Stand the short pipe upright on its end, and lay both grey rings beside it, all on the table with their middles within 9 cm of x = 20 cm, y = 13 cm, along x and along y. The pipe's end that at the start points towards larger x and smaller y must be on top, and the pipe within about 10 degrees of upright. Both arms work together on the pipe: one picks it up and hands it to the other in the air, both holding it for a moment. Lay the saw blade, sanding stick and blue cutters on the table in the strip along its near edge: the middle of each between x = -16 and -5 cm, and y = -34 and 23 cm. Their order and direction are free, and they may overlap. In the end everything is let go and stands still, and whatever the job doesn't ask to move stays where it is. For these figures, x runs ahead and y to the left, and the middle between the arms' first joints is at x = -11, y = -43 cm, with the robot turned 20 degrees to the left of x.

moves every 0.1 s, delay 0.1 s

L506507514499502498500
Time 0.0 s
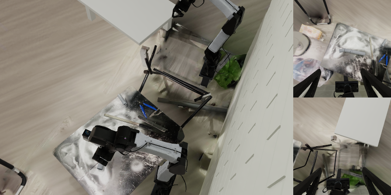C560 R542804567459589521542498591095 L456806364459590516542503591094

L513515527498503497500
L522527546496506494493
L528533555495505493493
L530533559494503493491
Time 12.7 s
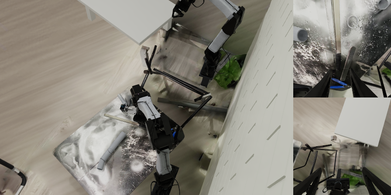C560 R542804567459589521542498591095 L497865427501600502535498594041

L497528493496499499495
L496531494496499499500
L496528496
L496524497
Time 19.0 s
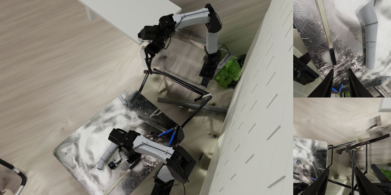C560 R503837507473596498562519576057 L483856379497600506449493586035

R451525439487513500494 L544501562493544495500
R453526438486513499491 L536499567495545498505
R454526438486513499494 L532497572498547499505
R455528438486512499490 L530498574499548500500
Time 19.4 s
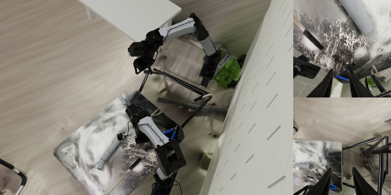C560 R488847487474596490570526567046 L498857402503600500497500600040

R457530439487512498493 L530499575500549500500
R464532449490510498494 L526508564500544500500
R472534461492508497500 L521517552499538500500
R486532478496505496500 L512524527499524500500
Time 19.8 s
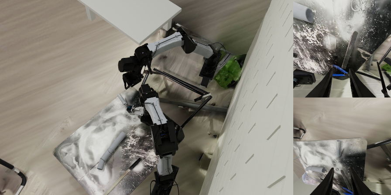C560 R476858469473594481575533557038 L508859425502600499542500591040

R491527489498504497500 L505526513499514500500
R496517495499502498500 L501517504500507500500
R496508496 L500512501499504500500
R497504497 L500508500498503500500
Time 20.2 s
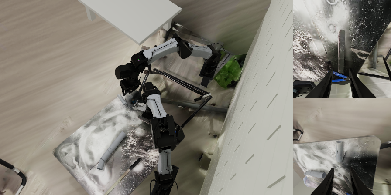C560 R474864467474595480578532554038 L509864429502600500551499586040

R498504497 L501507499498502500500
R499505498 L501507498498502500500
R499505498 L501506497
R499505498 L500507496497501500500
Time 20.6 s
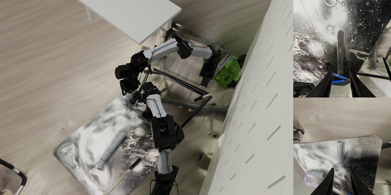C560 R474864467474594480577533554038 L509864429502600500552499585040

R500505498 L501506496497501500500
R500505499 L501506496497501500500
R500505498 L501506496497501500500
R500505498 L500506496497501500500
R500505498 L500506496497501500500
R500505498 L500506496497501500500
R500505499 L501505496497501500500
R500505499 L501505496497501500500
R500504499 L500505497
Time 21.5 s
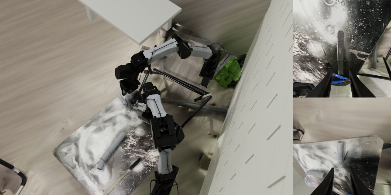C560 R473864466474594480578533554038 L509865429502600500552499585040

R500503499 L500503497
R500502499 L500503497
R500502499 L500503497
R500502499 L500502497
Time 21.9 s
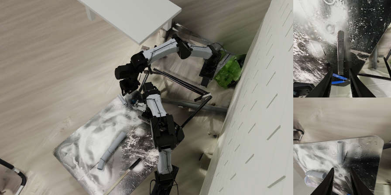C560 R473864466474594480578533554038 L509865429502600499552499585040

R501503499 L500502497
R502503500 L500502497
R502503500 L500502497
R499513496500501500500 L500511497
R496522493 L500519497
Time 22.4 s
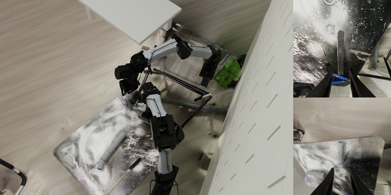C560 R473864466473594480577533554038 L509865429502600499552500585040

R493532490500501501500 L500526498
R492538489 L499527502
R492538491500501500500 L499524505
R492533493 L499521507503501501500
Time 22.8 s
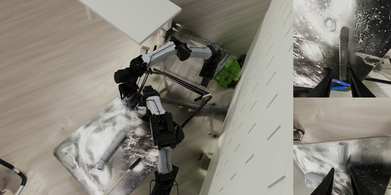C560 R471873463473594479577535553038 L510874427503600495552503585040

R492525496 L499518507503501501500
R493520497 L499516506
R495516497 L499514506
R497518498 L499514504
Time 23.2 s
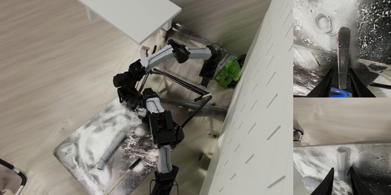C560 R468876461471593478577537552038 L510878427503600496553502585040

R499518499 L499513503
R501518500 L499513503
R502519501502501498463 L499513503501500500460
R504519501502500498463 L499513503501500500460
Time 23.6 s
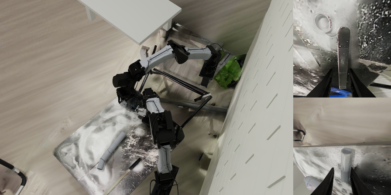C560 R467877461470592477577538551029 L510878427503600497553502585030

R504517502502500498480 L499513502500500501480
R506517503503500497480 L500513502500500501481
R508517504503500496480 L500513502500500500481
R508517504504500496490 L499513501500500500481
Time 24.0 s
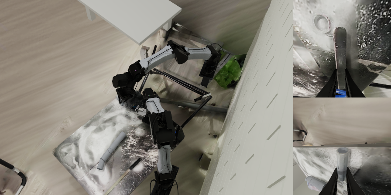C560 R466877460468592476576540551021 L510878428503600497553501585019

R512506506504500496490 L499501501
R516494509504500496490 L500490501
R521479512504500495490 L500473502
R525462515504500496490 L500457503
R524453515503500497490 L499450503
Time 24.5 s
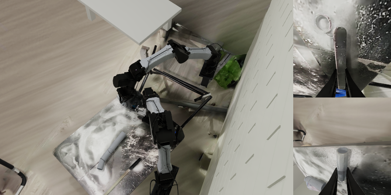C560 R470876462472593478578536551020 L510875428503600496553502585019

R519446513 L500449500
R512455510 L501463496
R508470507 L501477494
R505480506 L501487494
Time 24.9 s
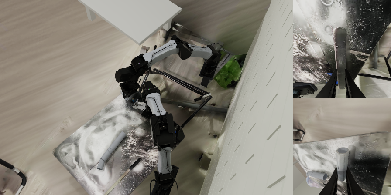C560 R473866464473594478578535552020 L509865429502600497553501585019

R503483505 L500489497
R502482505 L500489500
R501482504 L500489501
R501482504 L500489501
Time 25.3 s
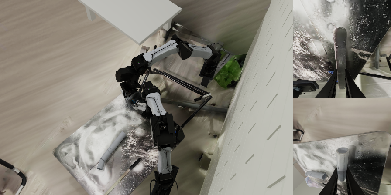C560 R474867464474594479579534552020 L510865428503600495553502585019

R501482504 L500489501503500501490
R500482504 L500489501503500501490
R500482504 L500489501503500501490
R501482504 L499489501503500501490
R500482504 L499489501503500501490
R500482504 L499490501
R500482504 L499492501
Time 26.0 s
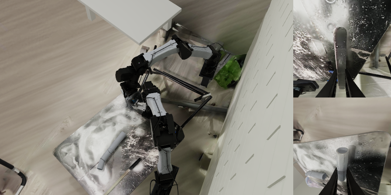C560 R474867464474594479579533552020 L510864428503600496553502585019

R500482504 L499492501
R500482504 L499492501
R500482504 L499492501
R500482503 L499492501
R500483502 L499492501
R499488502 L499493501
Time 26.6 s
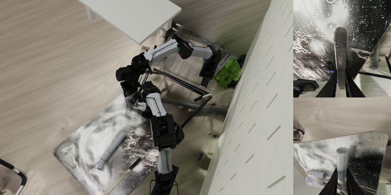C560 R474864464473594478578534552020 L510863428503600496553502585019

R499494501 L499494502
R499498502 L499496502
R499498501 L499498502
R499498501 L499499501
